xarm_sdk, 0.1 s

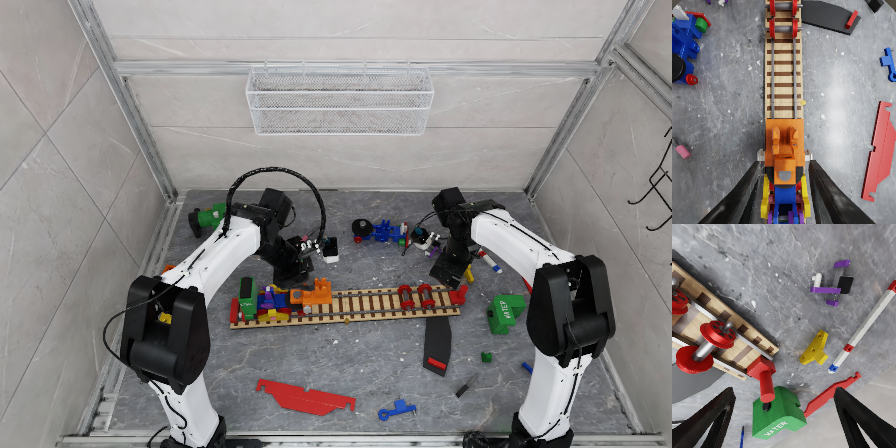R 394 -234 103, 17 -17 -97, 78 -57 24, 93. L 334 118 153, 3 -50 -86, -100 -6 0, 46. Camera -120 65 888, 64 -1 -77, 0 -100 1
right.set_servo_cartesian([393.6, -233.9, 103.1, 166.0, 2.0, 53.5])
right.set_gripper_position(842)
left.set_servo_cartesian([334.2, 118.3, 152.5, 179.9, -30.1, -86.6])
left.set_gripper_position(418)

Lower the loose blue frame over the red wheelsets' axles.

right.set_servo_cartesian([432.5, -199.3, 110.6, 165.3, -11.1, 42.0])
right.set_gripper_position(849)
left.set_servo_cartesian([334.1, 118.2, 152.4, 179.9, -30.1, -86.6])
